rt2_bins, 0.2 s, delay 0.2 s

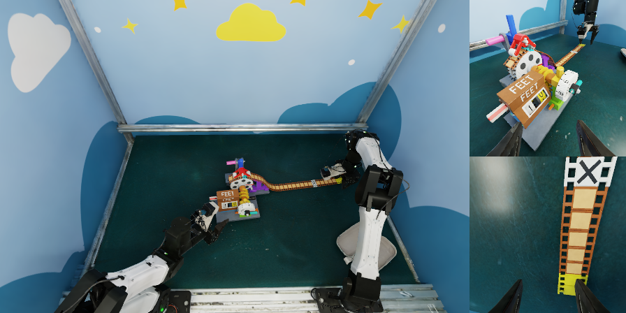R 446 -413 32, -13 3 -99, 98 14 -13, 58. L 251 113 125, 68 -67 -28, -71 -71 -2, 58. Camera -112 78 906, 63 -3 -78, -2 -100 2

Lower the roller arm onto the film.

0 127 128 131 129 128 128 90 128 128 128 128 128 128 89
